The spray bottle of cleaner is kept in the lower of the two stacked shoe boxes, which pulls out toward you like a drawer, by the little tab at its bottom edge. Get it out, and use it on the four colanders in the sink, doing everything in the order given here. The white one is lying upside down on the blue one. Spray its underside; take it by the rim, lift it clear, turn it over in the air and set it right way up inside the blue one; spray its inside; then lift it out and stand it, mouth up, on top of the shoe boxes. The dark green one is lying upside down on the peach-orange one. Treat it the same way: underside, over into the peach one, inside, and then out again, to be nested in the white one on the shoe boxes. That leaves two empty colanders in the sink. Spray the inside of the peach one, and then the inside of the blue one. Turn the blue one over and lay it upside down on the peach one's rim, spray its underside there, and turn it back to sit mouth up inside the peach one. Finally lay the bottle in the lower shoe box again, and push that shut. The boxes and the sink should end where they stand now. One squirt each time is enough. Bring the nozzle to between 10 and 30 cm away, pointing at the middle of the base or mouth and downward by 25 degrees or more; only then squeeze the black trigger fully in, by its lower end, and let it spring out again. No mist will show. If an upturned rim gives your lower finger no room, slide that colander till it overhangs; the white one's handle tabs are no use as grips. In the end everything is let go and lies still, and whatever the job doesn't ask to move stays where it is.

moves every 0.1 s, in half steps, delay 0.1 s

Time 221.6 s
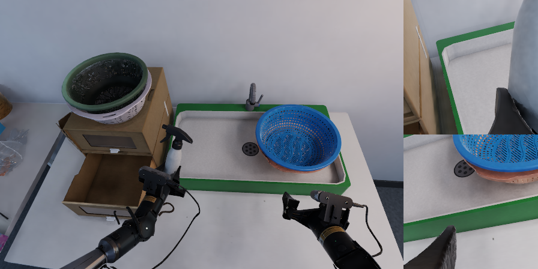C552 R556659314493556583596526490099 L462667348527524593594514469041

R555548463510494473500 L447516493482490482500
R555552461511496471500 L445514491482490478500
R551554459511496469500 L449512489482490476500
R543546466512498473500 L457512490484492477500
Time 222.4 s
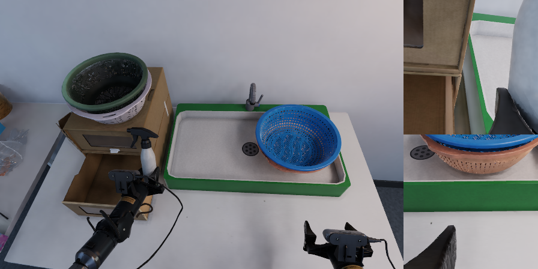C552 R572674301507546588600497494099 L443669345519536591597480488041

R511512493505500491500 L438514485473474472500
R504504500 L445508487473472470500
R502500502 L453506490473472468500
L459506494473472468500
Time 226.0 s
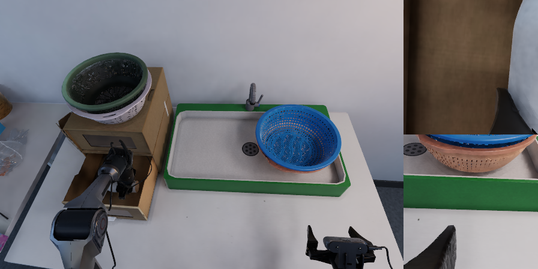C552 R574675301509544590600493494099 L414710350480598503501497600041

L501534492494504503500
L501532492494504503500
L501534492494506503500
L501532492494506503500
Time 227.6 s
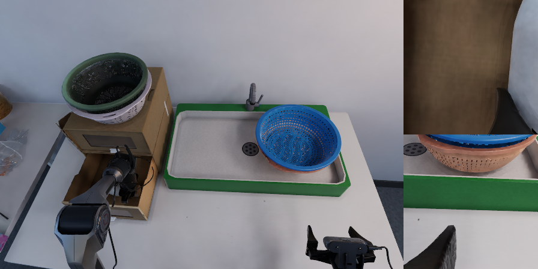C552 R574675301509544590600493494099 L414716349479598501503500600041

hold
L500498502500500500522
L500498500500500500522
L500498500500500500514
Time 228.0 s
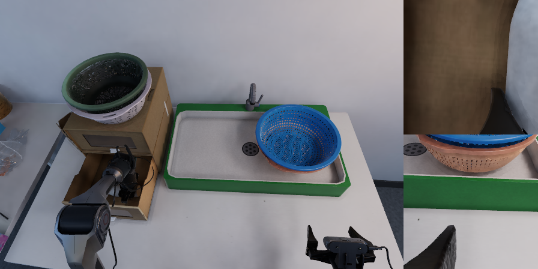C552 R574675301509544590600493494099 L414716349479598501503500600061

hold
hold
hold
hold
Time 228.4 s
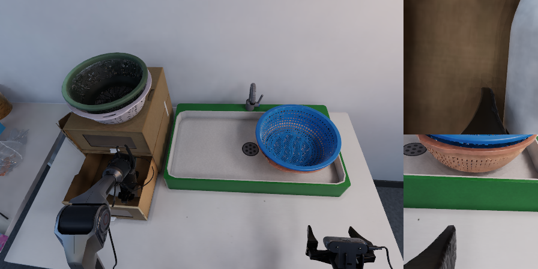C552 R574675301509544590600493494099 L414716349479598501503500600062

L500484502
L500468502
L500434498
L501404492
L501384490510498499500
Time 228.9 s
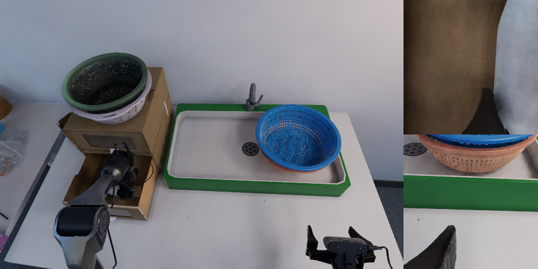C552 R574675301509544590600493494099 L414706350479598503504498600062

L501378490520498498500
L501382490530500497500
L499386490534502497500
L486414475531514505460
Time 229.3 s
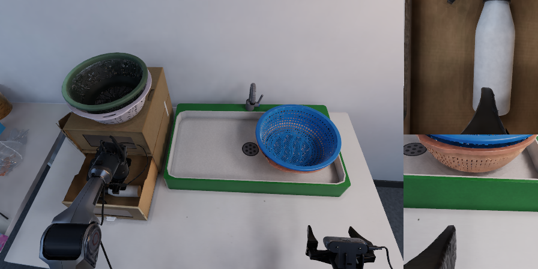C552 R574675301509544590600493494099 L414689350479596518504483598062

L474442462527524512460
L464472453522532520460
L458486456520536524472
L456494456519538528485
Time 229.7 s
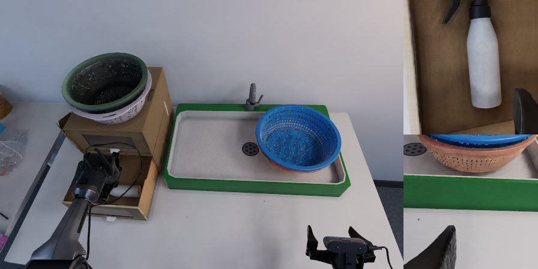C552 R574675301509544590600493494099 L410681343477591533521471594000

L458498456517538529500
L462502455517538531500
L464502455517538531500
L468506455517536533500
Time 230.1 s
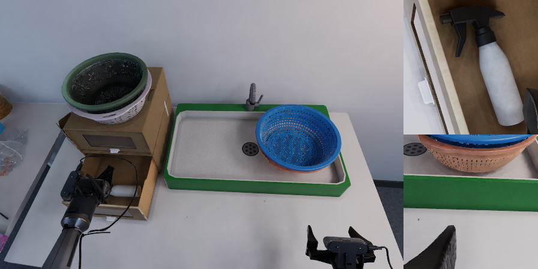C552 R574675301509544590600493494099 L404682335472584547544468584000

L470506457517536535500
L476508458515536535500
L478510458515536535500
L484512461515534537500
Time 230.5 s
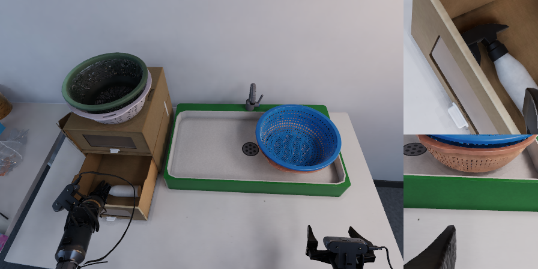C552 R574675301509544590600493494099 L399684327468574559565472571000

L491512463515532537500
L499514468517530537500
L501514470517532537500
L504518476516530539500
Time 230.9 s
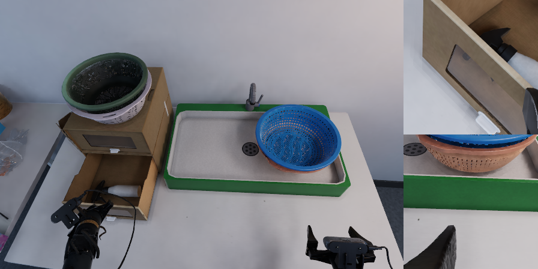C552 R574675301509544590600493494099 L398687321466563570581481556000

L504518480516530541500
L509516491515526537500
L514510503517526535500
L514506521512522525500
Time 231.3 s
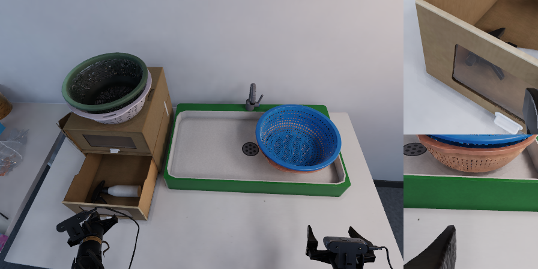C552 R574675301509544590600493494099 L399691318467551579591495541000

L509504533510516517500
L504504544507510507500
L503508550504506504500
L504504566504506500500
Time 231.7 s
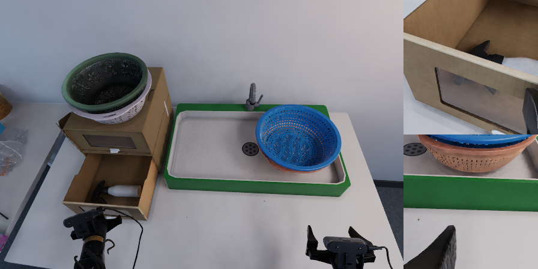C552 R574675301509544590600493494099 L401693325472546584595501531000

L503494582504506500500
L502490568506504501500
L502490570506504499500
L503492576504506500500
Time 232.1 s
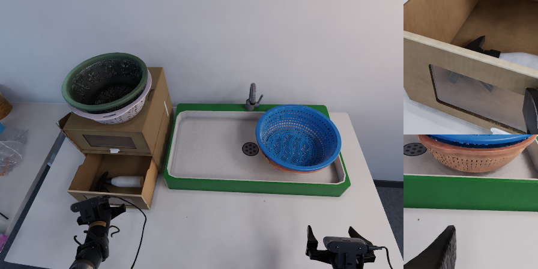C552 R574675301509544590600493494099 L401693335474547584596501528000

L504490566504506500500
L504490572506506499500
L507490578506506499500
L506490568506506499500
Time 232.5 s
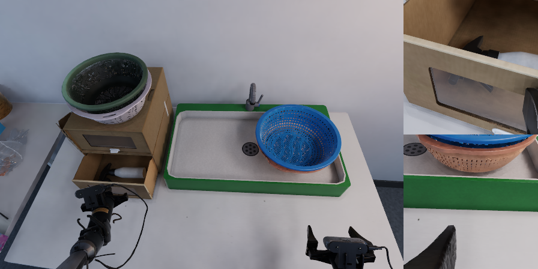C552 R574675301509544590600493494099 L402693346478547585597501524000

L506490572506506499500
L507490578504506500500
L506490568504506500500
L506490570504506500500
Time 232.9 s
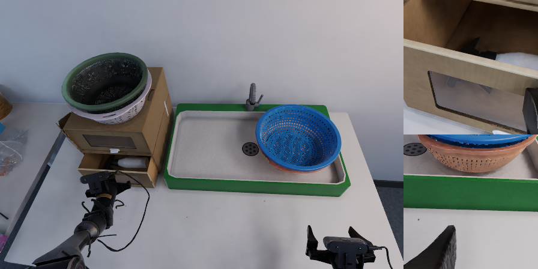C552 R574675301509544590600493494099 L403693358481546587598501521000

L506496572502508498500
L508498566502506498500
L507498552
L508500539500502498500
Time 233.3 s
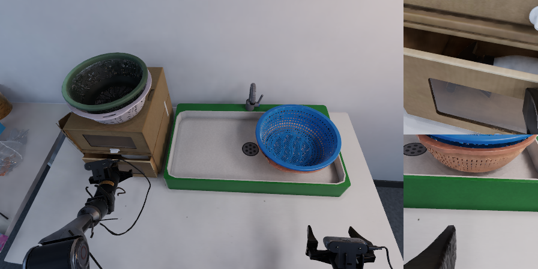C552 R574675301509544590600493494099 L403692368484545588598502517000

L505500534
L505500530500502498500
L505500528
L504500518
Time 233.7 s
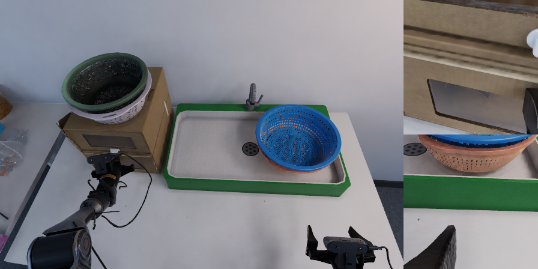C552 R574675301509544590600493494099 L404692373485545588599501517000

L503500512
L503498508
L505498508
L503500494
L500500480
L498500454502498498540
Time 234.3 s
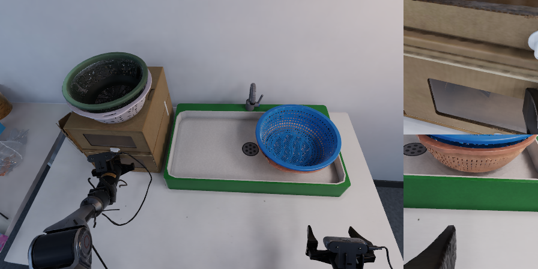C552 R574675301509544590600493494099 L404693373485546587599502516000

L496500434502494498540
L492496436504494498540
L491494445504494500540
L488492453504494500540
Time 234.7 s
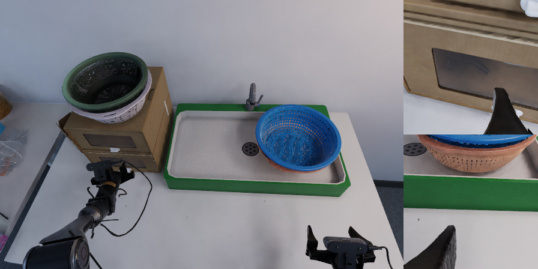C552 R574675301509544590600493494099 L404693363484547587599501517059

L490492459504494500540
L491492465504494500524
L491494471504496500510
L492494477
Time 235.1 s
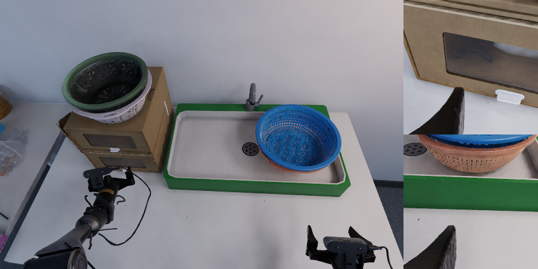C552 R574675301509544590600493494099 L404693358483547587598501518099

L492494477
L494494476502496500500
L494496476
L494496480
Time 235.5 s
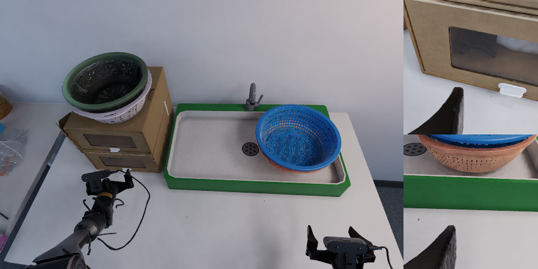C552 R574675301509544590600493494099 L404693355483546587598501519099

L493498487
L493498491
L495498492
L495498492
L495498492
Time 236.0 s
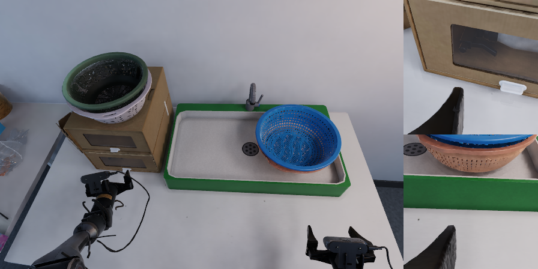C552 R574675301509544590600493494099 L404693354482546587598501519099

L495496494
L496496496
hold
hold
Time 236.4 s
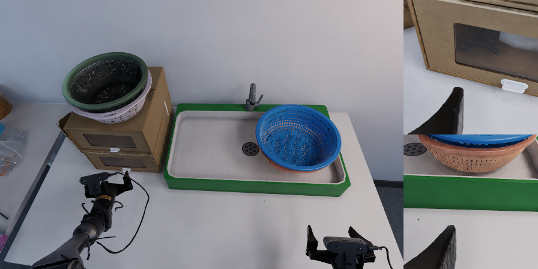C552 R574675301509544590600493494099 L403692353481546587598502520099

hold
hold
hold
hold
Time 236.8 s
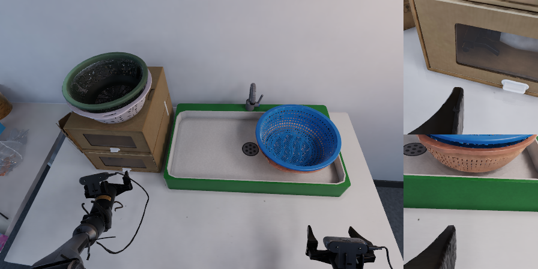C552 R574675301509544590600493494099 L403692353481546587598501520099

hold
hold
hold
hold
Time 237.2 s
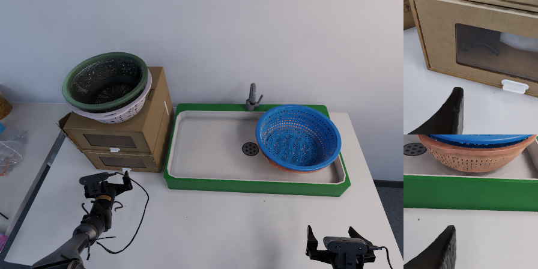C552 R574675301509544590600493494099 L403692353481546587598501520099

hold
hold
hold
hold
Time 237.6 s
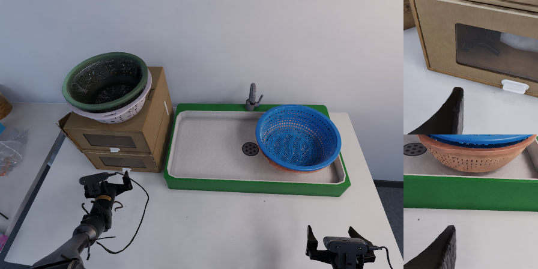C552 R574675301509544590600493494099 L403692353481546587598501520099

done
